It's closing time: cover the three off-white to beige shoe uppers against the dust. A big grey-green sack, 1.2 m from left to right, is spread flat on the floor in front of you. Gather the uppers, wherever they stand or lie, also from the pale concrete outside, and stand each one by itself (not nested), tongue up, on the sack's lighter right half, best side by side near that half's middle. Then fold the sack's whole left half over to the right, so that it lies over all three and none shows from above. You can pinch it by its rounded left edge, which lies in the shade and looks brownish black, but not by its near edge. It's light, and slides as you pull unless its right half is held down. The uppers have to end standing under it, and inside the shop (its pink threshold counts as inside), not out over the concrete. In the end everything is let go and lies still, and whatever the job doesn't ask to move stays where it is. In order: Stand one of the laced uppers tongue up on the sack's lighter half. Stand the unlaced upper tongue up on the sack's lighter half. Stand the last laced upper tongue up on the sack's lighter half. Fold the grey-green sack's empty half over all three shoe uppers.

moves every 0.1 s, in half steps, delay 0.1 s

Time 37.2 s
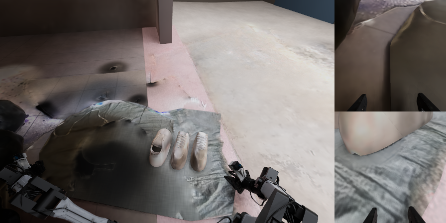C547 R578707325449562560576500565038 L305712342458554573586498552060

R497538494 L505546503
R497532494 L507544503
R497522496 L508538500
R498522492 L510536500
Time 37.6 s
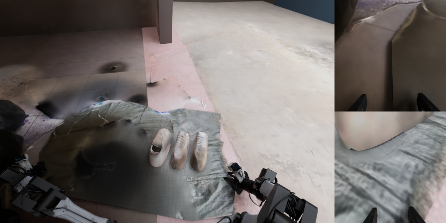C547 R578711325449562560576500565038 L305715342457553573586498552060

R498524488 L510536500
R499528484 L510540500
R499528484 L510544500
R495522487 L512540500495498497500
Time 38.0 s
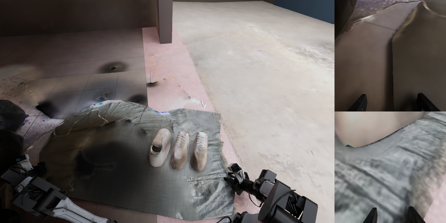C547 R579713325450562560577500564038 L304717343457553573586499552060

R492516489 L512536500495498497500
R492514489 L510528500
R491514487 L510524500
R491514487 L510526500495498497500
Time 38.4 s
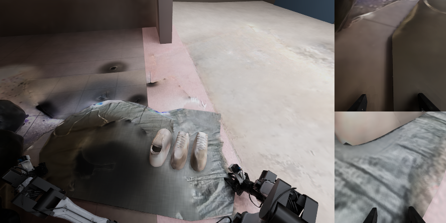C547 R579714325450562561577500564038 L305718342457553573586499552060

R491514487 L510526500495498497500
R491514487 L510524500495498497500
R494514489 L506516499
R494514489494498499500 L506516499
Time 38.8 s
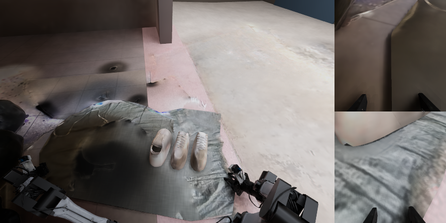C547 R579714325449560562577498564038 L305719343456553573585500552060

R496514489492500500500 L507516497497498494500
R498512488491500498500 L507516497497500494500
R498512488491500498500 L507516497497500494500
R498512488491500498500 L507516497497500494500
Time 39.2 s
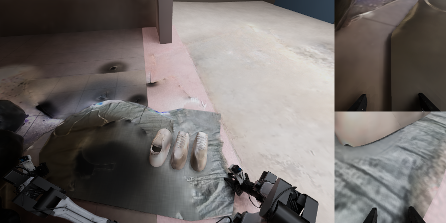C547 R579714325449559562577498564038 L305719343456553573585499552060

R498512488492500500500 L507516497497500494500
R496512489492500500500 L508514498497500494500
R496512489492500500500 L508514498497500494500
R498512488492500500500 L508514498497500494500
R496512489492500500500 L508514498497500494500
R496512491492500500500 L508514498
R498512490492500500500 L506512499
R498512490492502500500 L506510499
R496512491492500500500 L506510499
R496512491492500500500 L506510499
R498512490492502500500 L506510499
R498512490492500500500 L506510499
R496512491492500500500 L504510499
R496512491492500500500 L504510499
R496512491492502500500 L506510499
R498512490492502500500 L504510499
R498512490492502500500 L506510499
R498514488492500500500 L511510502497500496460
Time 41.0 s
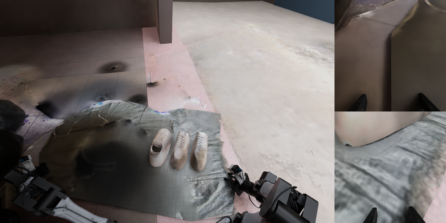C547 R579714325449559563576498564038 L305719343456553573585499552060

R500516488492500500500 L515508505497500496460
R499518486492500500500 L510508498496498499460
R499518486491500498500 L499508484496494501478
R499518486489500498500 L499508484498496498490
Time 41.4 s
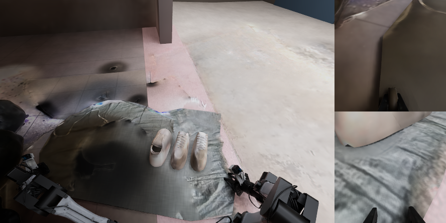C547 R579714325448558563576498564038 L307719346457553573586500551009

R499518486489502496500 L502508487499498496491
R499518486489502496500 L502508487499498496491
R499518486489502496500 L502508487
R499518486489502498500 L501508485
R499518486489502498500 L501508485
R499518486489502498500 L502508487
R499518486489502496500 L502508487
R499518486487502496500 L501508485
R499518486487502496500 L502508487
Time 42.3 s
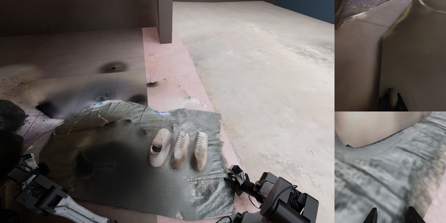C547 R579714325448557563576498564038 L307719346456553573586500551009

R500518488487502496500 L502508487
R499518486487502496500 L502508487
R500518488487502496500 L502508487
R500518488487502496500 L501508485
R499518486487502496500 L502508487
R500518488489502496500 L502508487
R499518486487502496500 L502494487501498496491
R499518486487502496500 L502480487504498497491
R499518486487502496500 L502450489508498500491
R499518486487502496500 L504422491511498502491
R499518486487502496500 L507388493517500505491
R499518486487500496500 L510352498524502510491
R499518486487500498500 L511342504529504511491
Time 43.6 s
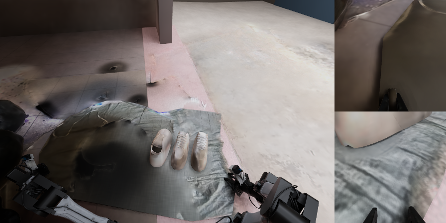C547 R579714325448557564577498564038 L308716343454553572585502553009

R497518486487500498500 L512340510531506510491
R497518486487500498500 L509370513527506505491
R497518486487500498500 L507394513525506503491
R497518486487500498500 L507406513523506502491
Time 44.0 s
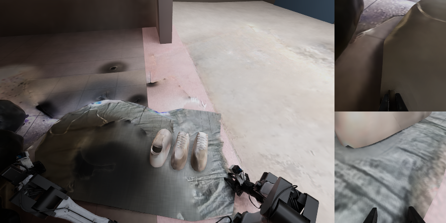C547 R579714325448557564577498564038 L308707343452548573585504553009

R497518486487500498500 L507408513523506502491
R497518486487500498500 L507408513523506502491
R497518486487500496500 L507408513523506502491
R497518486487500498500 L505414513521506504491
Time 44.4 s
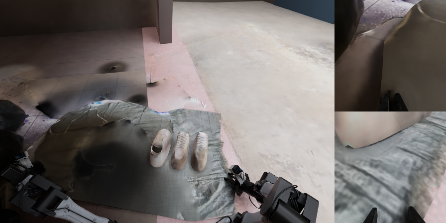C547 R579714325448557564577498564038 L309704343453547575585501553009

R497518486487500498500 L504432511515504503491
R497518486487500498500 L502460508509504502491
R497518486487500496500 L499482504
R497518486487500496500 L496494501
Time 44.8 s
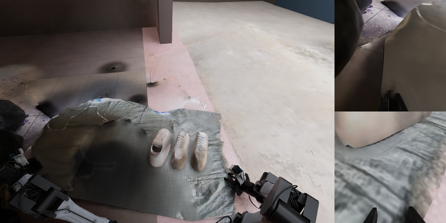C547 R579714325448557564577498564038 L310697344455542579586497551009

R497518486487500498500 L496496503
R497518486487500498500 L496496501
R497518486487500496500 L496496503
R497518486487500496500 L496496503
R497518486487500496500 L496496501
R497518486487500498500 L496496501
R497518486487500496500 L496496501
R497518486487500496500 L496496501
R497518486487500498500 L496496501
R497518486487500498500 L504482501503502506491
R497518486487500496500 L512468500508504509491
R497518486487500498500 L536426499517510513491
R497518486487500498500 L561384498528514517491
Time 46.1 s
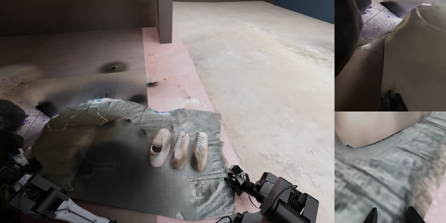C547 R579714325448557564577498564038 L311695344454540580586498551009

R497518486487500496500 L591344499536522518491
R497518486487500496500 L610332499540530517491
R497518486487500498500 L626342500539536511491
R497518486487500498500 L634356499534540508491
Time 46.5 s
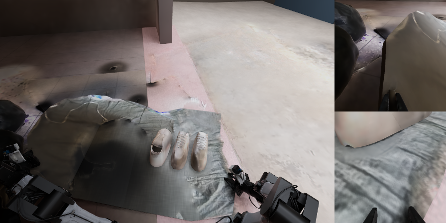C547 R579714325448557564577498564038 L324669343460519589591500541009

R497518486487500496500 L644366497529542505491
R497518486487500496500 L650370496527544503491
R497518486487500496500 L658376496523546502491
R497518486487500496500 L660382498518546501491
